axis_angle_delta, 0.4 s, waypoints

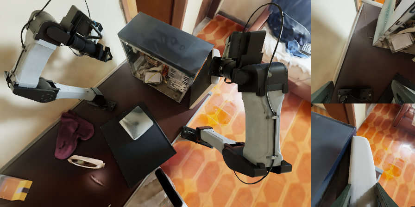R 266 -256 360, 69 10 -72, 16 -99 1, 37. L 189 289 312, 45 0 -89, -3 -100 -1, 92. Camera -116 -115 767, 30 12 -95, 33 -94 -2

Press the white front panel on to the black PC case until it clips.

right position: -0.2 -0.8 1.2; rotation: 0.60 -0.39 -0.70 0.2; gripper: 0.0
